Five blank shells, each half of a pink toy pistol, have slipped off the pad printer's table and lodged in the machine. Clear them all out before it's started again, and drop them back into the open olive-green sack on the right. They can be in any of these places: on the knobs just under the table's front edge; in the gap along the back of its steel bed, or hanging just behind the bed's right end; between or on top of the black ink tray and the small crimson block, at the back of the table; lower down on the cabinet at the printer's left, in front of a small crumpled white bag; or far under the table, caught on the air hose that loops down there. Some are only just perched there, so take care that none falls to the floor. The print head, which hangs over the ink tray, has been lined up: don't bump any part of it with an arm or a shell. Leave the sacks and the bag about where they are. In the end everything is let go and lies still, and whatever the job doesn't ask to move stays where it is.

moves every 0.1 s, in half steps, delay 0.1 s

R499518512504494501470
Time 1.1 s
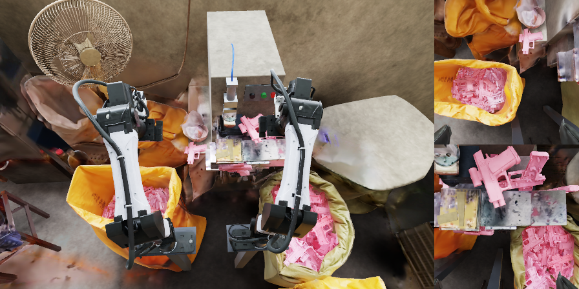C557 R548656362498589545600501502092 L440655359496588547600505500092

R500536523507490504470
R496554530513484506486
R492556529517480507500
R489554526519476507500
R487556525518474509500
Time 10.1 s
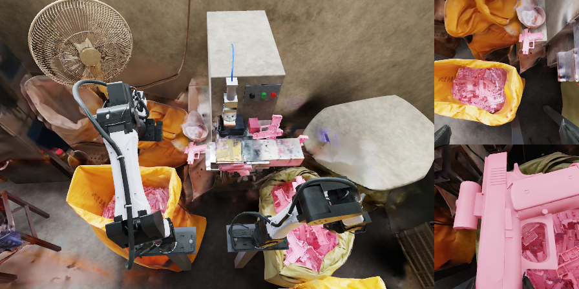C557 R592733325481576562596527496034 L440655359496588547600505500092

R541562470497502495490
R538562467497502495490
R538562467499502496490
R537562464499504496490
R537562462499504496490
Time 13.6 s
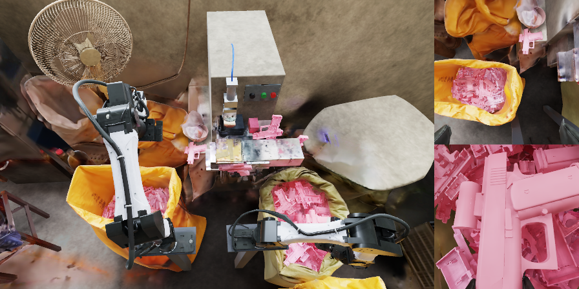C557 R613776305487582555594528480034 L440655359496588547600505500092

hold
R500500500500500500526
R500500500500500500526
R500500500500500500521
hold
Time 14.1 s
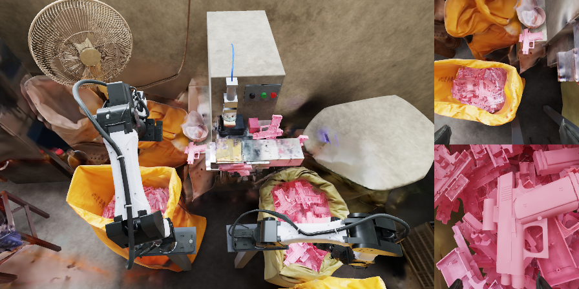C557 R613776305487582556594528480058 L440655359496588547600505500092

hold
hold
hold
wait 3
R496478524502498499512
R492456552507498498512
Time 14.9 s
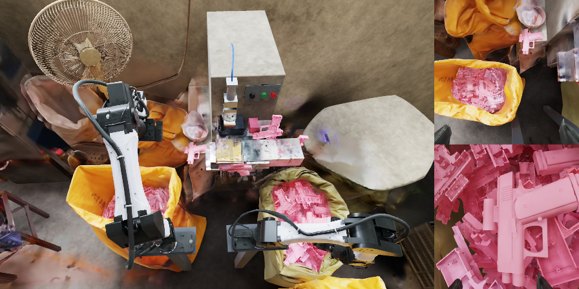C557 R613776305487582556594528480062 L440655359496588547600505500092

R491424578511498497505
R504398599514498494500
R509388604517502490500
R503390604519504493500
R490392605519504497500
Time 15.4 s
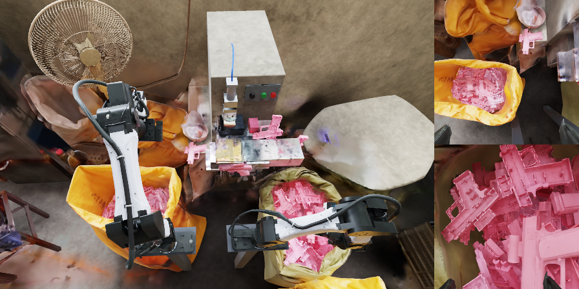C557 R608763320486579560595527487070 L440655359496588547600505500092

R487392606519504499500
R486390606519504499500
R482388605521504499500
R476388601520504501500
R473388600522504504500
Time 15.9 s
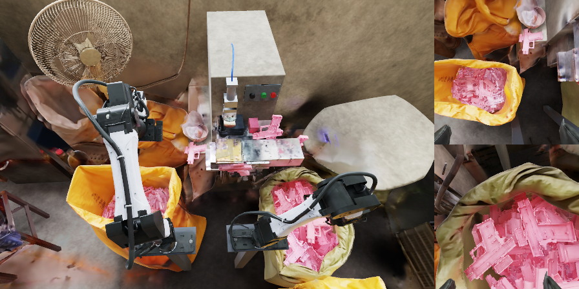C557 R604744340488572568597524492070 L440655359496588547600505500092

R471388598522504504500
R469386597522504504500
R463388596522504504500
R460390595521502506500
R453404587518502509500
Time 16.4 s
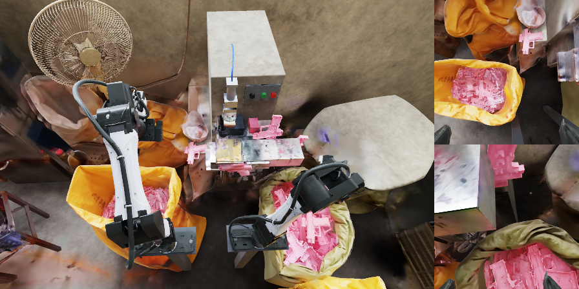C557 R599725360489563577598520498070 L440655359496588547600505500092

R453416582516502509500
R453432574512502508500
R451442565510502509500
R453454560508502508500
R453458560507504506500
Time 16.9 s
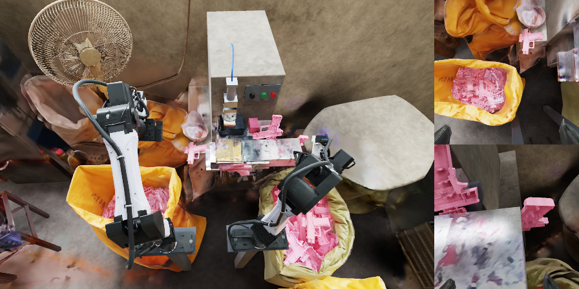C557 R590711376485554583598521504070 L440655359496588547600505500092

R453462560507504504500
R451464559507504504500
R451466557507504504500
R452468555505504504500
R469474537503506503500
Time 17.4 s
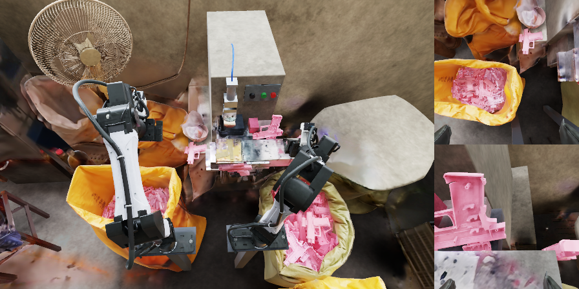C557 R579706389481548586597521510070 L440655359496588547600505500092

R476476535503508503500
R480474534506508502500
R474476534504506501500
R480480528504506501500
R485480525504506501500
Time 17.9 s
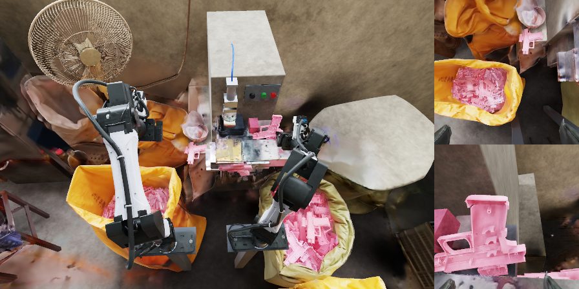C557 R572704395480545587597521512070 L440655359496588547600505500092

R489482524504506501500
R488484522502506501500
R490484520502506501500
R492484521502506501500
R492482521504506499500
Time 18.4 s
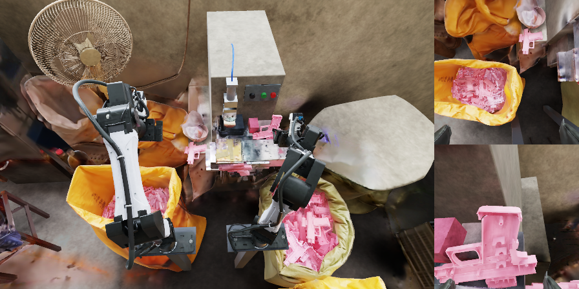C557 R569702398480544588597521512070 L440655359496588547600505500092

R494482521504506499500
R497486518
R501490513
R503490511
R503490511
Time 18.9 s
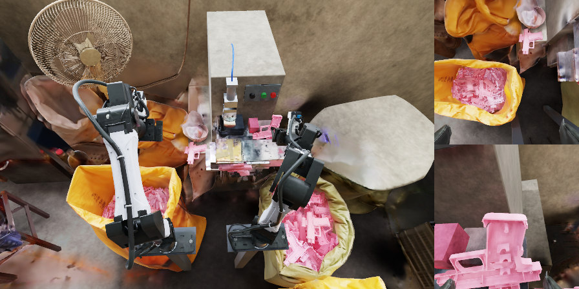C557 R568702400480543588597521512070 L440655359496588547600505500092

R503490511
R501490511
R501490511
R504490509
R504490507
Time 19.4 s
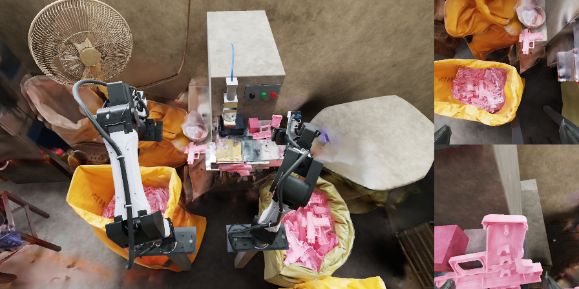C557 R567702400481543588597521510070 L440655359496588547600505500092

R505490505
R503492505
R501494502
R499496502
hold
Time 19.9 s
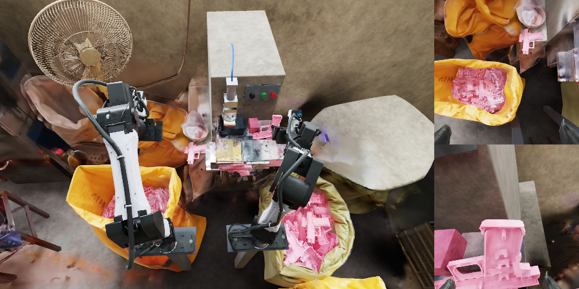C557 R568701401482542589597521509070 L440655359496588547600505500092

hold
R496506515500498500500
R493512531499496502500
R491520539
R492522535
R494520529
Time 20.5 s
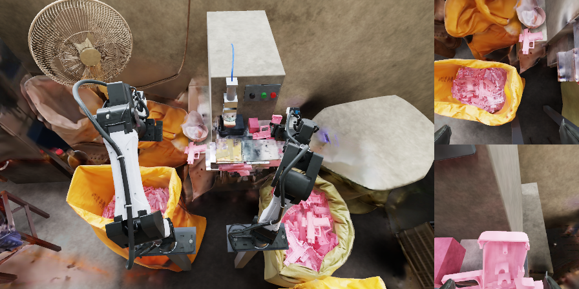C557 R567702406480542589597521512070 L440655359496588547600505500092

R498514524
R499512520
R498512516
R498512516
R498514514
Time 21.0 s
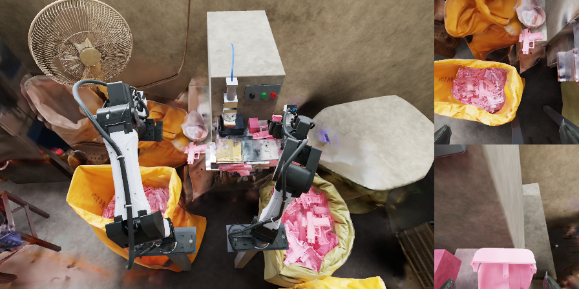C557 R566704411480542589597521512070 L440655359496588547600505500092

R498512514
R499510512
R500508508
R501508502
R502506501
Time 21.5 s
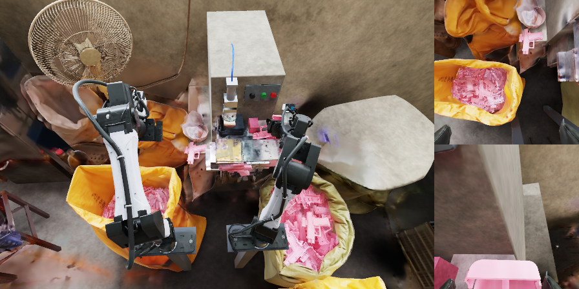C557 R565705414480542589597521512070 L440655359496588547600505500092

R500506500
R500506500
R500506500
R500506500
hold
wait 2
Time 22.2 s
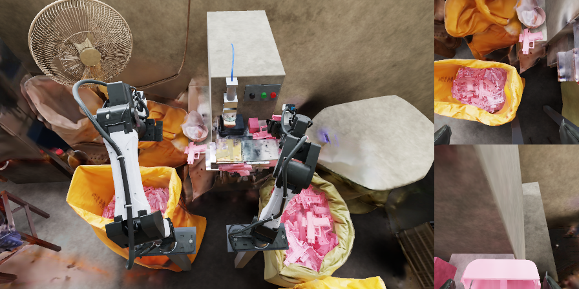C557 R565706414480542588597522511070 L440655359496588547600505500092

R500500500500500500460
R500500500500500500460
R500500500500500500460
R500500500500500500460
R501500498500500500460
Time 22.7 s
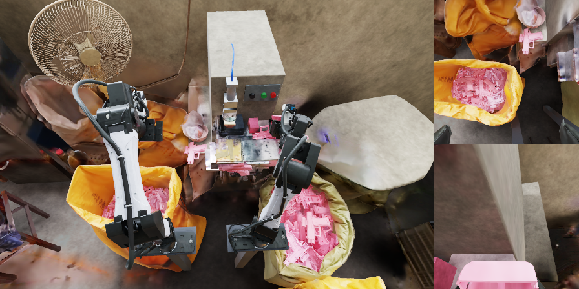C557 R565706414481542588597522511048 L440655359496588547600505500092

R500500500500500500460
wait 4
R502484499
R504468499
R514446495
R522424489
R533410470504500501490
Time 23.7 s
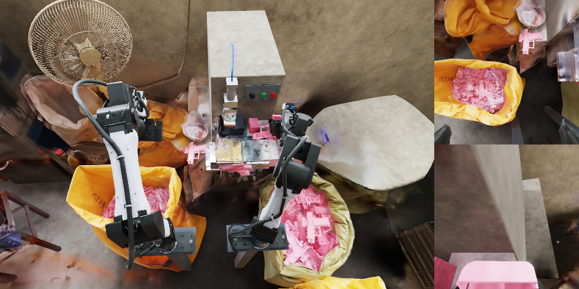C557 R566706414480546587597523511048 L440655359496588547600505500092

R546402453506502500490
R539426457508500500490
R533448447504502501490
R528464435497502503490
R532468422494506507490
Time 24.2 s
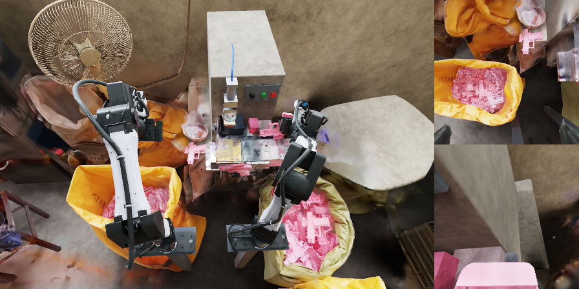C557 R574696407483548586596527505048 L440655359496588547600505500092

R531470415495508505490
R526488412492510508490
R523504409489510509490
R524516411489510509490
R524524413489510509490
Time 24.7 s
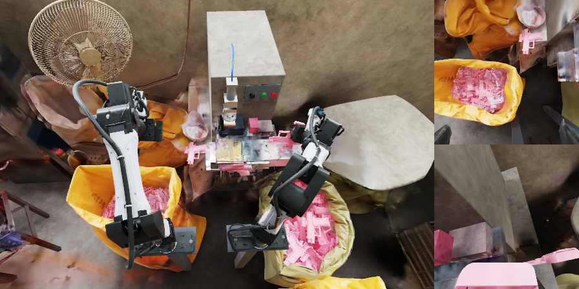C557 R583693392489554583594533491048 L440655359496588547600505500092

R520532418489508509490
R517538422489508509490
R516546428489508509490
R515550429491508510490
R514556433491508510490
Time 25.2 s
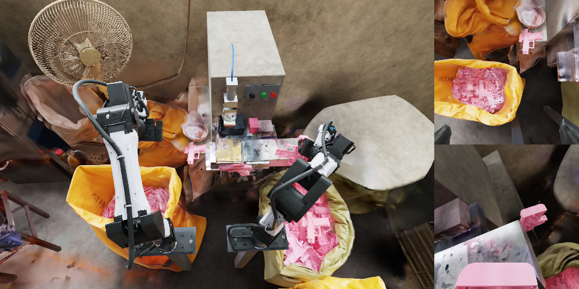C557 R591701378495562579590537477048 L440655359496588547600505500092

R511566437489506511490
R506576439488506513490
R504582439488506515490
R505582437488506515490
R508578440488508513490
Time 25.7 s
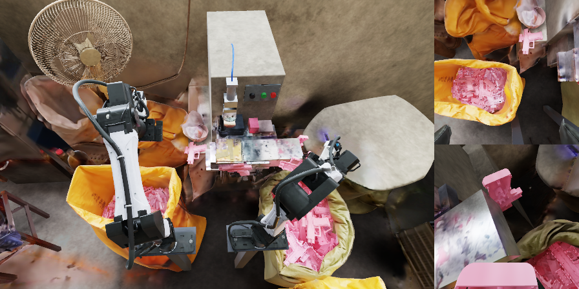C557 R596713367497568573584541465048 L440655359496588547600505500092

R508576440491508512490
R506576439489508511490
R507576436489508511490
R507576436489510511490
R506576433487510511490
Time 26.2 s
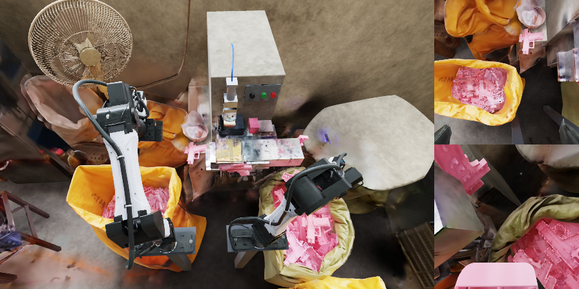C557 R602726356498573568578544455048 L440655359496588547600505500092

R504574433487510511490
R504574433487510511490
R502574432487510511490
R500574432487510511490
R500570432487510511490
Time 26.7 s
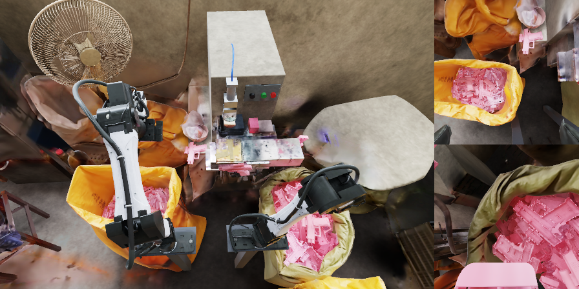C557 R606740345500579562569545443048 L440655359496588547600505500092

R500570434489510511490
R501568434489510509490
R505566437490510508490
R511562439488510505490
R514560440488512505490
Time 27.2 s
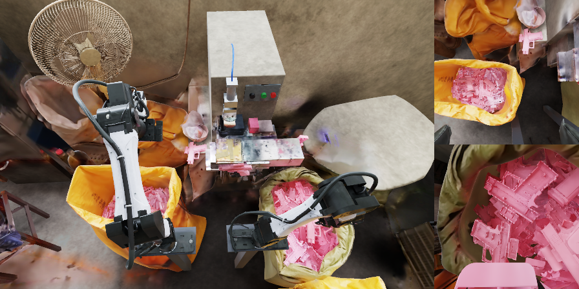C557 R607755332498584555559545433048 L440655359496588547600505500092

R514560440488512505490
R508540457493506502490
R504534462493504502490
R506530464496504501490
R506534462495506503490
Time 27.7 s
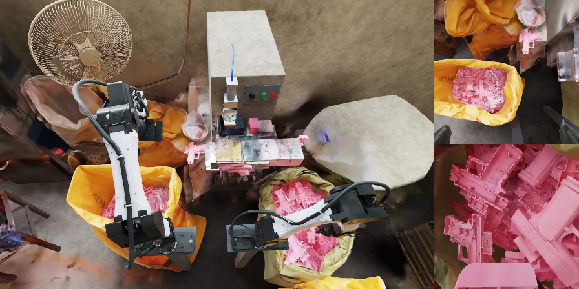C557 R610765324500587549552542426048 L440655359496588547600505500092

R501528467495504503490
R499522475497502503490
R500516477498502501490
R499516479
R495516480498502501490
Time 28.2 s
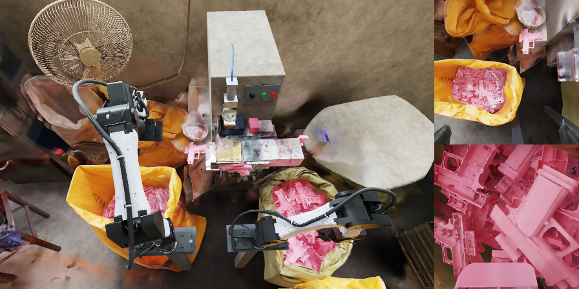C557 R612770319500589546548541422048 L440655359496588547600505500092

R497514482
R495514482
R497514482499502502490
R494510486
R494504490
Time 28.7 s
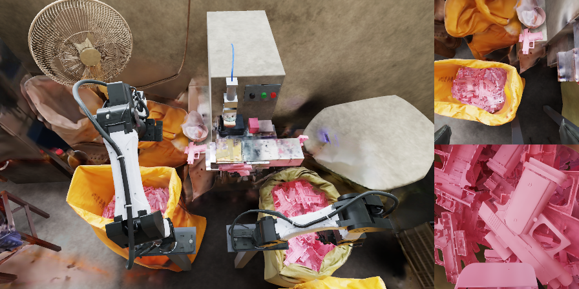C557 R612773316500589545546540421048 L440655359496588547600505500092

R494500492
R495500495
R493500494
R493500494
R493500496
R492500498
R492500500
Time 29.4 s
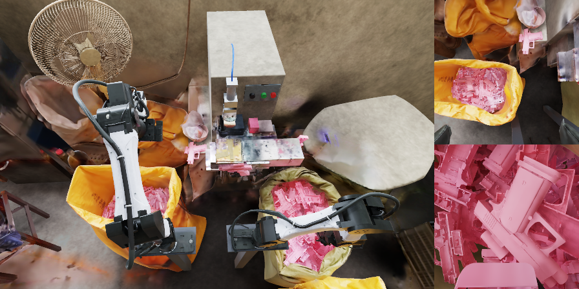C557 R612773315501590545546539420048 L440655359496588547600505500092

R491500502
R491500502
R493500502
R493500502
R493500502501500502519
R493500502501500502519
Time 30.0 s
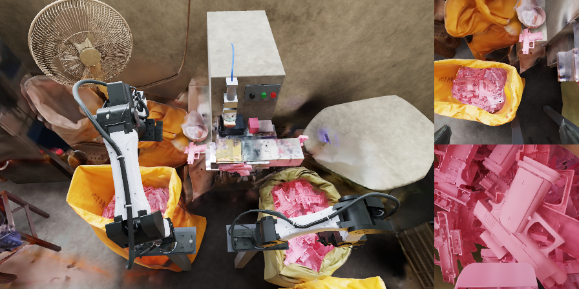C557 R612773315501590545547539421048 L440655359496588547600505500092

R495500503501500502516
R496500501
hold
hold
hold
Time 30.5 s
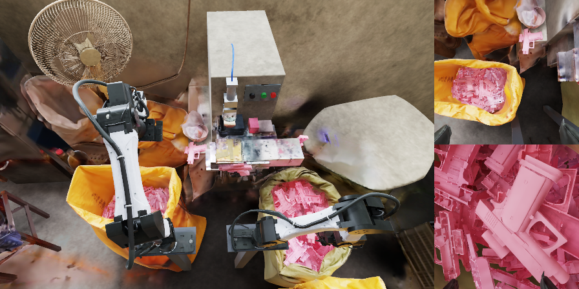C557 R612773315500589545546540421065 L440655359496588547600505500092

hold
hold
hold
R507480527497502503477
R514460554492504506477
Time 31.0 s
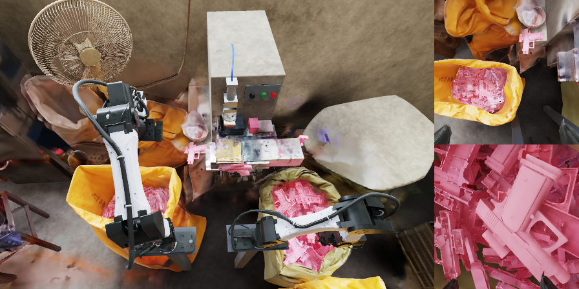C557 R611773315499589545546540421059 L440655359496588547600505500092

R530436581488508505489
R555414594486512498500
R573404597486518492500
R569406596484522491500
R558406599483524493500
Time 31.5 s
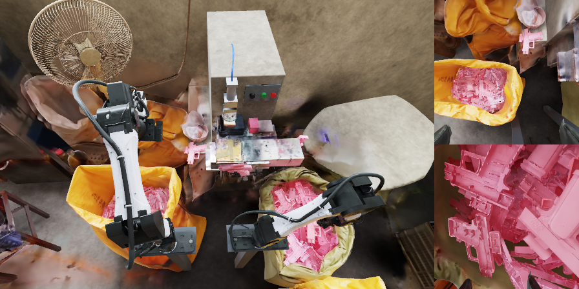C557 R610763332489591540542540419043 L440655359496588547600505500092

R553402602483526493500
R552394605484526489500
R551388607485526486500
R547384610488528484500
R540384612488528484500
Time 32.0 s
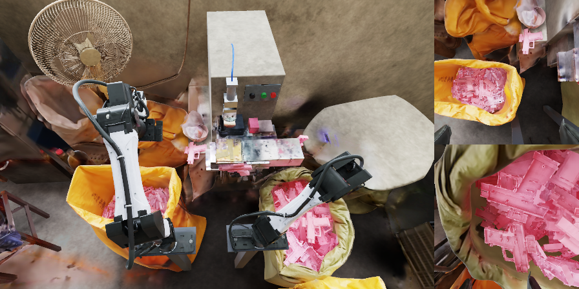C557 R612749352487595529534532411043 L440655359496588547600505500092

R533384613488530484500
R529384614490530483500
R523384614493530481500
R516388610493530481500
R508396606493530481500
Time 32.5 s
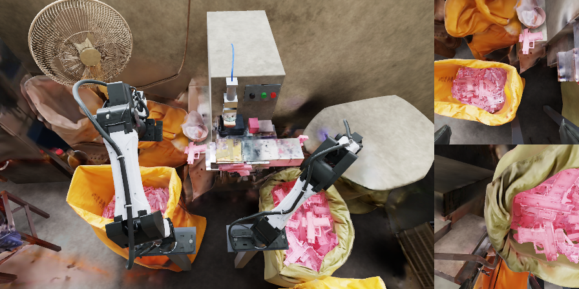C557 R611729374491597522524524406043 L440655359496588547600505500092

R501406604490532483500
R494428592490530485500
R494444581494528484500
R502466552496522484500
R500478544496520484500
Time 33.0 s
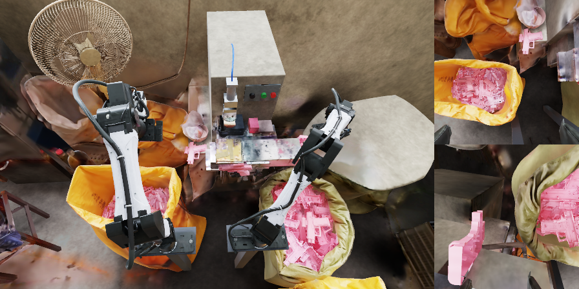C557 R607715393496598517514517403043 L440655359496588547600505500092

R497484541495518486500
R494484544495516486500
R495484540497514487500
R499486535499512487500
R502486530499512487500
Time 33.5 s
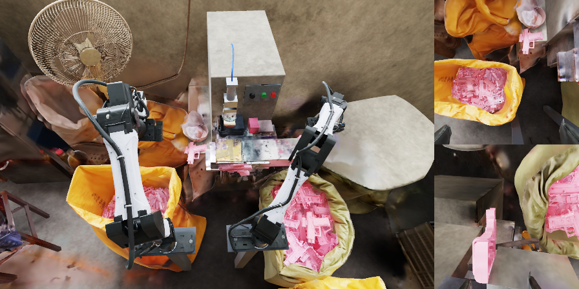C557 R603714399499599513508514401043 L440655359496588547600505500092

R503488526499510487500
R501488525499508487500
R499488525499508487500
R501488525499508487500
R502488523501506488500
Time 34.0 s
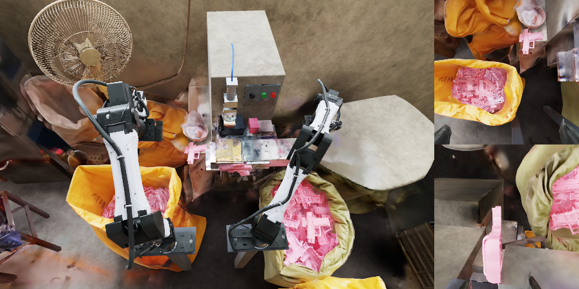C557 R601715402500599512505512401043 L440655359496588547600505500092

R505486518501506488500
R508486515501506488500
R511484513501504488500
R511484513501504490500
R509486513501504490500
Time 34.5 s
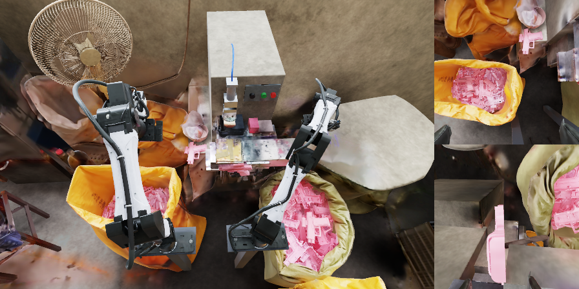C557 R600715403500599511504511401043 L440655359496588547600505500092

R509486513501504488500
R506488510501502490500
R506490508502502492500
R507492504
R506496502
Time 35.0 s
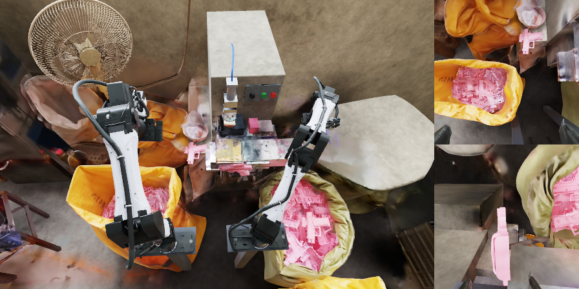C557 R601714404504599511503511401043 L440655359496588547600505500092

R502496501
R502496501
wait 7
R506512502501496502500
R514526504503494503500
R511540505503492505500
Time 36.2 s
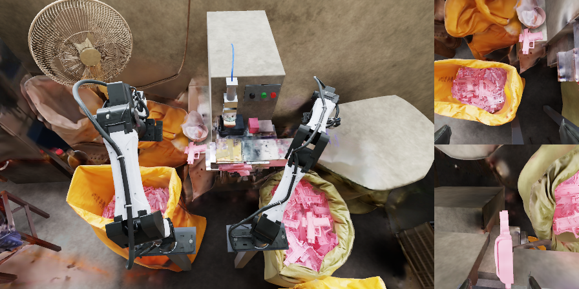C557 R602714406506599513503513401043 L440655359496588547600505500092

R507552498500492508500
R501562490495494509500
R497560489493494511500
R493558488491494510500
R494554490492496508500
